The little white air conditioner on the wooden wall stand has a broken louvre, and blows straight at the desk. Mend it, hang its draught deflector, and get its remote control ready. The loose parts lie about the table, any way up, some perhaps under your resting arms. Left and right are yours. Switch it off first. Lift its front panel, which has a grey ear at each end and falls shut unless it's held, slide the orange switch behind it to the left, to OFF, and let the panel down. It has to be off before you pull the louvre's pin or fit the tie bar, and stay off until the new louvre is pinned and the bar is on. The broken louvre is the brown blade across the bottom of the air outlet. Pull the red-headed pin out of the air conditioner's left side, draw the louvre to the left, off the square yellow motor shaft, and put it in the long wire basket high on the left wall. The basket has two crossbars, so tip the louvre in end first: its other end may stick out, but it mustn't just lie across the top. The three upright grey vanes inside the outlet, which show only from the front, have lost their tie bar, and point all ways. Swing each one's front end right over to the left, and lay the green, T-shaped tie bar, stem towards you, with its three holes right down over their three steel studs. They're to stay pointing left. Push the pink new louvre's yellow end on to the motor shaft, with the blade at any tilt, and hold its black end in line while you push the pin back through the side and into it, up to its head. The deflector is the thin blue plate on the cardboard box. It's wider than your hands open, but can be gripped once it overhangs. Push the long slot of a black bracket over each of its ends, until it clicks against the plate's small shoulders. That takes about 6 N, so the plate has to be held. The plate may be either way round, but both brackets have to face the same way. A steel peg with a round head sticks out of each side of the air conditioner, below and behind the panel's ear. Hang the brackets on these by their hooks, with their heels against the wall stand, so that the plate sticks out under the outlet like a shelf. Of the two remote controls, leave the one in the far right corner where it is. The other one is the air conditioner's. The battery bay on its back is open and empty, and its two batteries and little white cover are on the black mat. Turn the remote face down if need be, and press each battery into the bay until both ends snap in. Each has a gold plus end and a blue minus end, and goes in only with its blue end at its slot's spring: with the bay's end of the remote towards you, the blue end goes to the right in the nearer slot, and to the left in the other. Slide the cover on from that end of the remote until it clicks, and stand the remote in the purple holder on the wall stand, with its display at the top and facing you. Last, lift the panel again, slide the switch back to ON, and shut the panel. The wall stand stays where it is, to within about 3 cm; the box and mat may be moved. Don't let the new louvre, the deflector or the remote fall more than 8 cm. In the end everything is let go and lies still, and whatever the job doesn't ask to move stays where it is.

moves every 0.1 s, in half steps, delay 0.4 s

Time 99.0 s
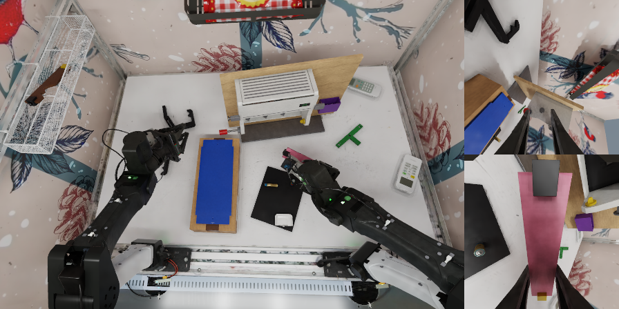C567 R548691317507566575542430558035 L451675343551534579492410543030

R450438544543480483500 L555496503520520491500
R439436547549478480500 L555486508518516492500
R435432548552476480500 L551484513513510493500
R436426550555478483500 L543480513510506493500
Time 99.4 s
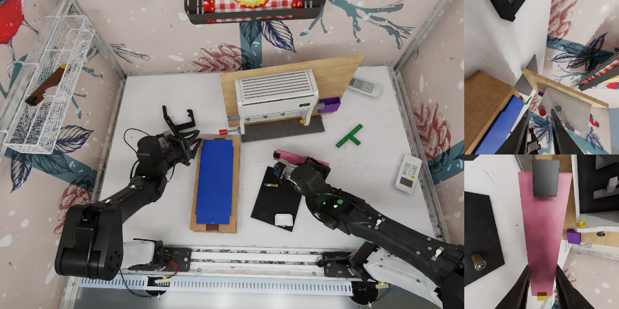C567 R542689320502555583525419553036 L460684343564528572495408540030

R438418548556480484500 L534478516508502494500
R442412555555484492500 L520480519506500494500
R448408561552488497500 L512482520506498494500
R464418549541494506500 L506484520506498494500
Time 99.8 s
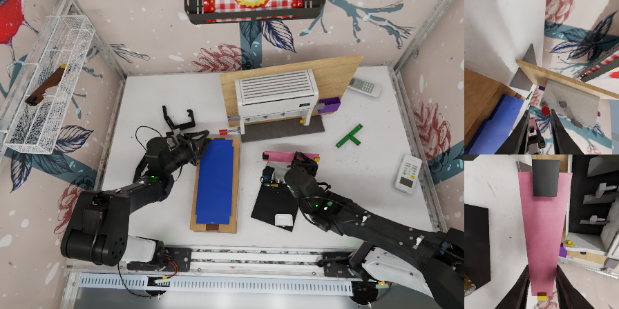C567 R534687324496545589506411545036 L467684342569524568497407536030

R470426552534496510500 L508486518504498496500
R476430557529498516500 L507488515503500494500
R479436554525500518500 L507488515
R479440549523500519500 L509488514
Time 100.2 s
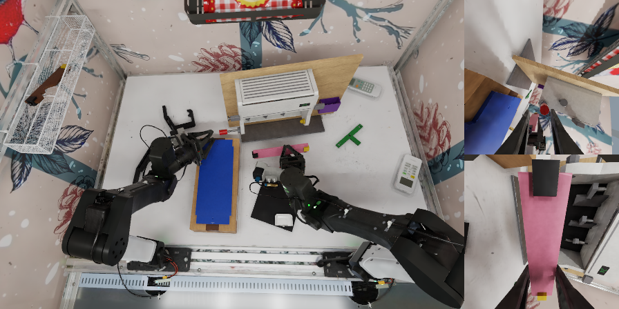C567 R527685330491532594491405531036 L469683342569523569497406535030

R478440543523500519500 L507488515
R481442543522500518500 L507486515
R483444541520500516500 L507486515
R484442540519500518500 L507486515
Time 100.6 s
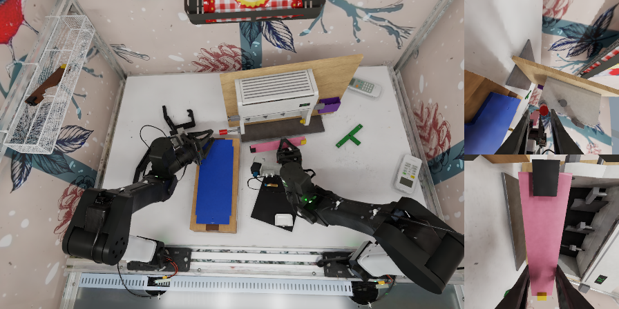C567 R526685335490528595490404527036 L469683342569523569496406535030

R483442536519500518500 L507486515
R485448527519500518500 L507490513
R488454519517502517500 L504492507
R489456517516502515500 L501496501
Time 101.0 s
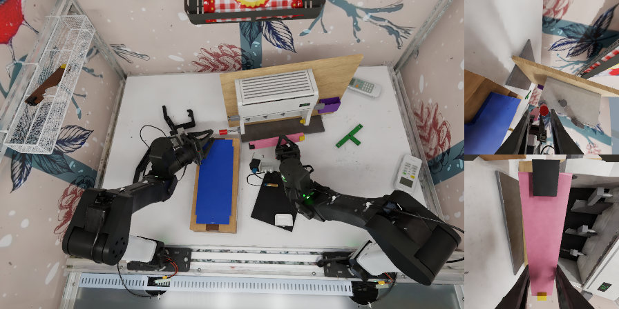C567 R526685338489527596490404526036 L469683342569523569496406535030

R490454516516502515500
R490454516516502515500
R490454516516502515500
R490454516516502515500
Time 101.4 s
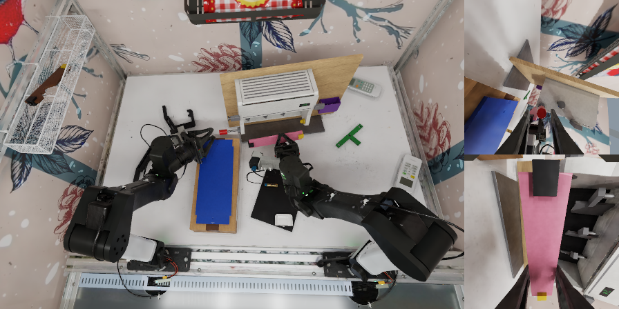C567 R525685339489527596490404526036 L469682344569522569495406534030

R490454516516502515500
R492456514516502515500
R493462513513502512500 L501504499
R496470510510502510500 L500504497
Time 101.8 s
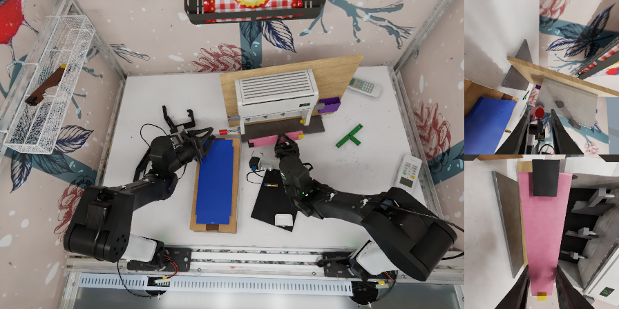C567 R525685339489527596490404526036 L469682344569521570494406533030

R497478509507502507500
R499482507506502506500 L500504497
R499482507504502507500 L500504497
R499484507506502506500 L500504497
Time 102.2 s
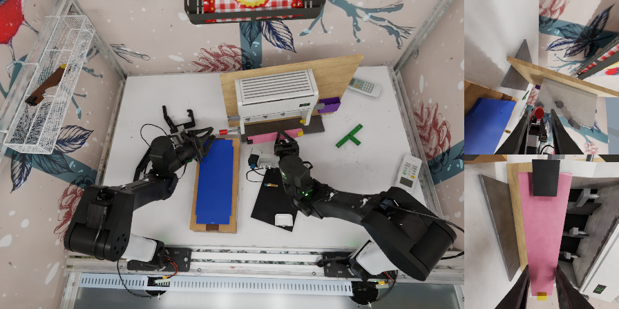C567 R524682340488522597494403522036 L469682344569520570494406533030

R499484507506502506500 L500504497
R499484507506502506500 L500504497
R500484506503502506500 L500504497
R500484506503502506500 L500504497
R500486506504502504500 L500504497
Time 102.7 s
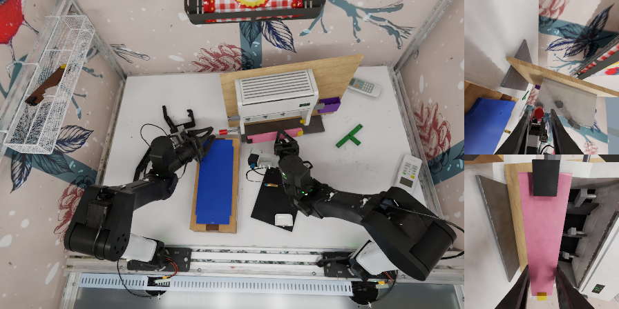C567 R524681340488522597495402521036 L469682344569520570494406533030

R500488503 L500504497
R500488503
R500490503
R500490503
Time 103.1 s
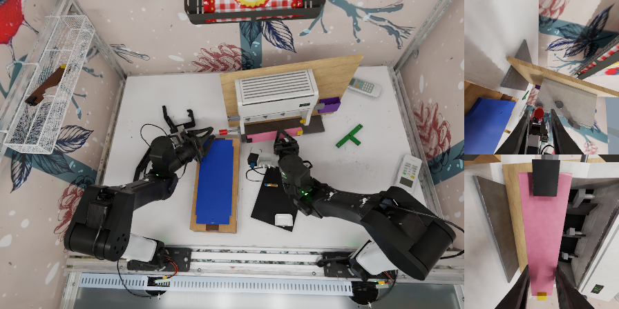C567 R524681341488521597495402521036 L469682344569520570494406533030

R500490503
R500490503
R500490503
R500490503
R501492501
R501496501
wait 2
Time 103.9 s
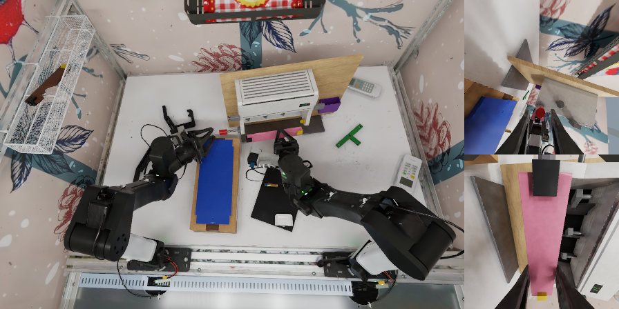C567 R524680341488520597496402520036 L469682344569521570494406534030

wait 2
R500502511
R498506520497500500500
R498508528
R495508528496498499500
R494512524494496497500
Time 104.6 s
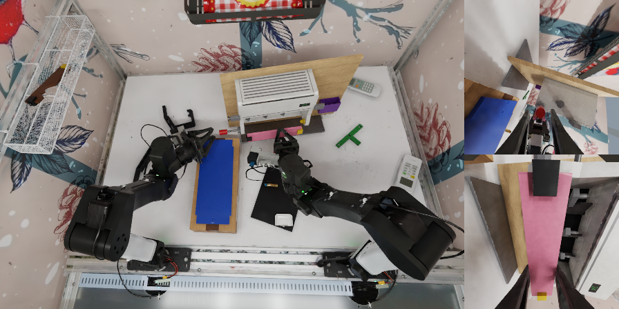C567 R524680341488519597496402519036 L469682344569521570494406534030

R492514520494496497500
R493516510493496496500
R492516509494496497500
R493514510496494496500
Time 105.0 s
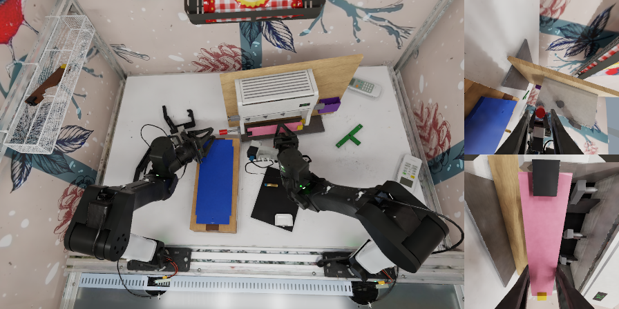C567 R524679346490519598498402519036 L469682344569521570494406534030

R493514510497496497500
R495512511497496497500
R492508512
R495506509
